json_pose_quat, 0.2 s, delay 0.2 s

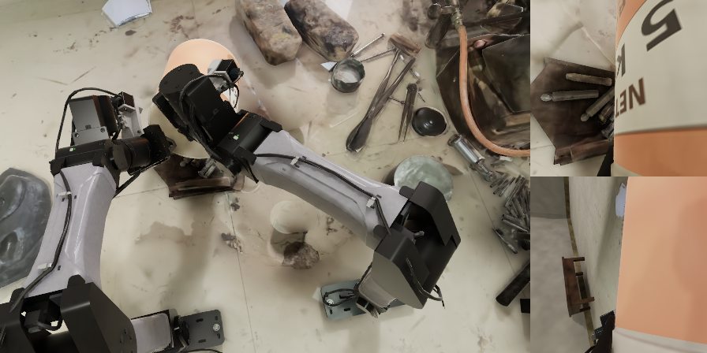R 416 117 260, 77 45 -45, -33 -31 -89, 6. L 374 150 142, 44 -44 -79, 4 -86 50, 6. Camera 41 11 787, 33 -7 -94, -20 -98 0
{"right": {"position": [0.416, 0.117, 0.260], "rotation": [0.441, -0.758, 0.385, -0.285], "gripper": 0.006}, "left": {"position": [0.374, 0.150, 0.142], "rotation": [0.249, 0.942, 0.076, 0.211], "gripper": 0.006}}

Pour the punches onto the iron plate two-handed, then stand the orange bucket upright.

{"right": {"position": [0.324, 0.103, 0.304], "rotation": [0.394, -0.839, 0.374, -0.008], "gripper": 0.000}, "left": {"position": [0.247, 0.130, 0.215], "rotation": [0.179, 0.938, 0.292, 0.049], "gripper": 0.000}}
